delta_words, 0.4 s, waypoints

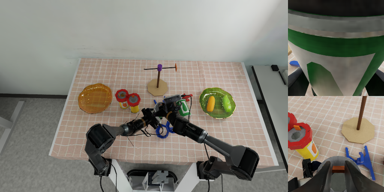R 86 787 380, -27 64 72, 95 6 30, 16. L 71 942 391, 69 47 55, 57 13 -81, 67. Camera 1034, -1 87 49, 100 1 0

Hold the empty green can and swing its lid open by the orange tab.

R right 13 down 2 near 46 tipaway 5 cw 1 tipleft 2 close 2 L left 5 down 5 away 3 tipnear 1 ccw 1 close 41
